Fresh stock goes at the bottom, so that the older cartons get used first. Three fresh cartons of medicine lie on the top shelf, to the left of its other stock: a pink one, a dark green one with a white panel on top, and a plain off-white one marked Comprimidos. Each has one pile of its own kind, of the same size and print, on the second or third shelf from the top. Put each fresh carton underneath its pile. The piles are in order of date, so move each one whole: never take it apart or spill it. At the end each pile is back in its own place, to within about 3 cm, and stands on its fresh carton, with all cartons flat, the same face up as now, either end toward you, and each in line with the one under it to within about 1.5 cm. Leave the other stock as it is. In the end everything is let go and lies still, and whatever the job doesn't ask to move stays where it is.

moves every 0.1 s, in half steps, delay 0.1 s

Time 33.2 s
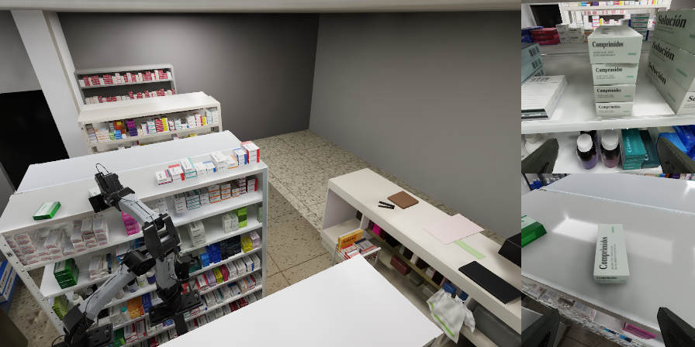C530 R329670493434545560567500574091 L389777513460516590592503540091

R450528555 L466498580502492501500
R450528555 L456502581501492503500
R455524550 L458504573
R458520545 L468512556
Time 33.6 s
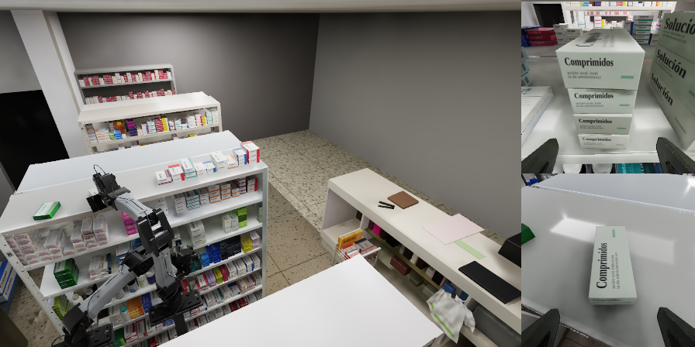C530 R322675499435546560567499574091 L386777525458516589590501543091

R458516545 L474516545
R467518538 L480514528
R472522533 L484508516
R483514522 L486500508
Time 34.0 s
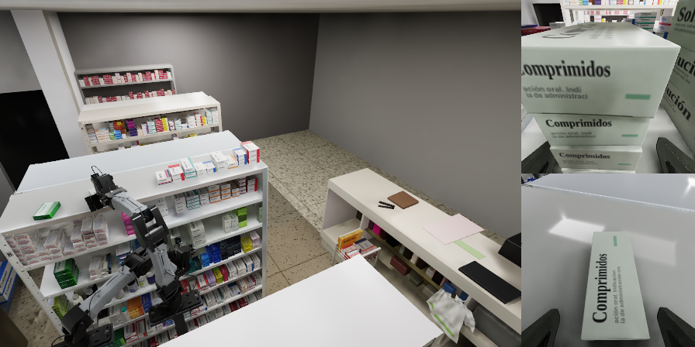C530 R316679505435546560568499574091 L384780531458516589591501543091

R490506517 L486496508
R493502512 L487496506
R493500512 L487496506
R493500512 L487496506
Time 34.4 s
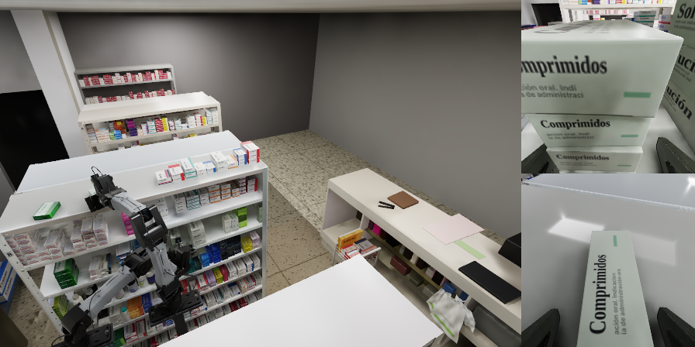C530 R316680506435546560568499574091 L384780532458516589591502542091

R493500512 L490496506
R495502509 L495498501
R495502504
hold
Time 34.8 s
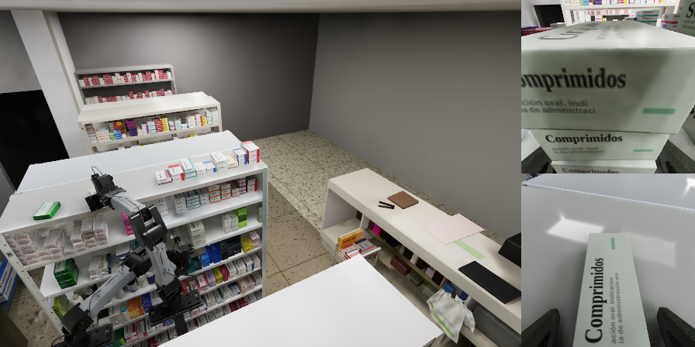C530 R315680507435546561568499573091 L382780533457516589590503543091

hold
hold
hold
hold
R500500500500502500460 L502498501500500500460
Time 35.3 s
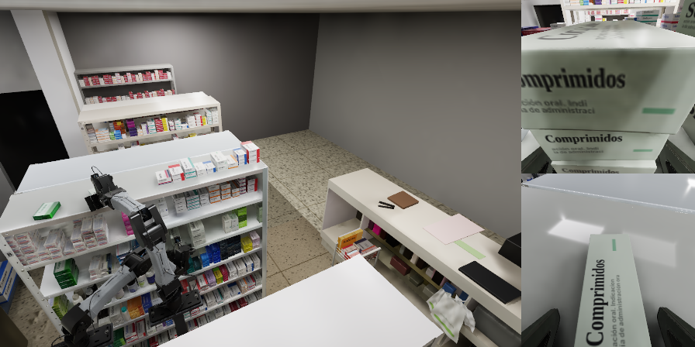C530 R315680507435545560568499574091 L382780533457516589590503543091

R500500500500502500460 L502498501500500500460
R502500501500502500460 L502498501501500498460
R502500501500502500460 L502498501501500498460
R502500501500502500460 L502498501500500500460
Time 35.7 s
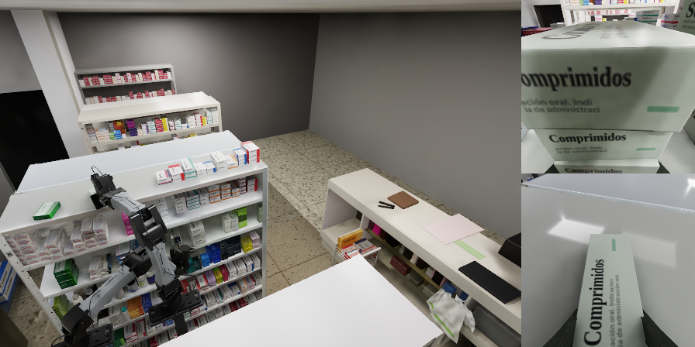C530 R315680507435545560568499574048 L382780533457516589590503543048

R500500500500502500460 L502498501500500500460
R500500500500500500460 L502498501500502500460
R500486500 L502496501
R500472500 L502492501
